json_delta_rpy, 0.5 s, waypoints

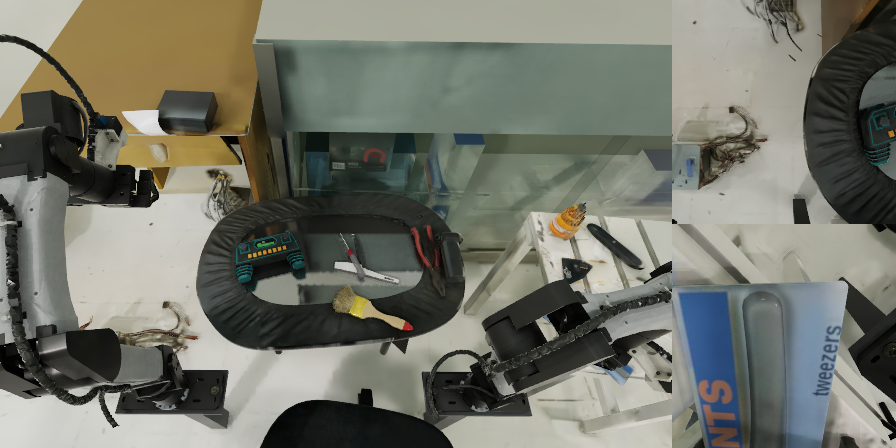R 54 -493 148, 1 1 -100, -65 76 0, 56. L 271 355 312, 46 -1 -89, -1 -100 0, 93. Camera -163 -11 872, 56 -1 -83, 0 -100 1

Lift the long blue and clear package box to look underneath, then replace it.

{"right": {"position": {"x": 0.9, "y": -1.2, "z": 2.0}, "rotation": {"roll": -0.2, "pitch": -0.2, "yaw": 0.0}, "grip": 0.41}, "left": {"position": {"x": -0.1, "y": -0.1, "z": 0.1}}}
